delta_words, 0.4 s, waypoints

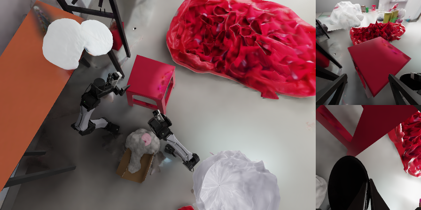R 64 1270 208, 25 75 61, 76 -54 35, 6. L -208 1021 405, 71 39 59, 64 0 -77, 91. Camera 1514, 0 97 24, 100 0 0

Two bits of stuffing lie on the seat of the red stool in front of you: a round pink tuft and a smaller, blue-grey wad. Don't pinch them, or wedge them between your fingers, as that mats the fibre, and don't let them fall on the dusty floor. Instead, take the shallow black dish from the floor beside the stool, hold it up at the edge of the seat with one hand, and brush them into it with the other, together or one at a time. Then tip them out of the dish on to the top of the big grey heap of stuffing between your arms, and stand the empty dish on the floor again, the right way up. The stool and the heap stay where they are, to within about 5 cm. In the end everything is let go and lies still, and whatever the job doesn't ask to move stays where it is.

R right 113 down 53 away 34 tipnear 4 cw 26 tipleft 14 close 6 L right 0 open 1
